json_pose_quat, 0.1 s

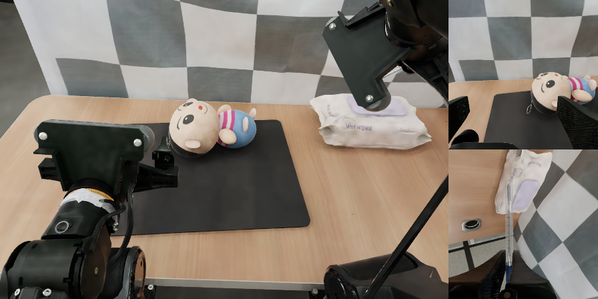R 239 -231 265, 59 -49 -64, 81 36 47, 7. L 177 160 153, 98 3 -21, 1 -100 -6, 100. Camera -156 11 467, 72 2 -69, 4 -100 1
{"right": {"position": [0.239, -0.231, 0.265], "rotation": [0.425, 0.564, 0.708, -0.009], "gripper": 0.007}, "left": {"position": [0.177, 0.160, 0.153], "rotation": [0.029, -0.777, 0.014, -0.628], "gripper": 0.100}}

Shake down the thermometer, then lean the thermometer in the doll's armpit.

{"right": {"position": [0.234, -0.232, 0.272], "rotation": [0.432, 0.557, 0.709, -0.007], "gripper": 0.000}, "left": {"rotation": [0.029, -0.777, 0.014, -0.629]}}
